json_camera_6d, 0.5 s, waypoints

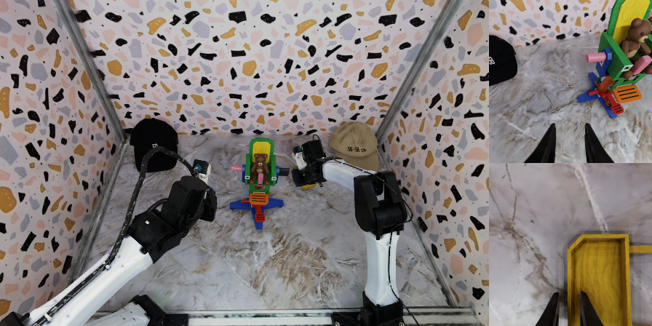R 217 64 1072, -17 23 96, 95 -22 22, 19. L -104 84 738, 20 -25 95, 97 18 -16, 28. Camera 867, 3 -65 -76
{"right": {"position": [0.217, 0.064, 1.072], "rotation": [-0.258, -0.950, 0.178, 0.951, -0.217, 0.219], "gripper": 0.019}, "left": {"position": [-0.104, 0.084, 0.738], "rotation": [0.129, -0.952, -0.276, 0.970, 0.179, -0.163], "gripper": 0.028}}

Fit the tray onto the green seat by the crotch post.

{"right": {"position": [0.214, 0.056, 1.077], "rotation": [-0.254, -0.955, 0.156, 0.951, -0.217, 0.219], "gripper": 0.019}, "left": {"position": [-0.104, 0.084, 0.738], "rotation": [0.130, -0.952, -0.276, 0.970, 0.179, -0.163], "gripper": 0.028}}
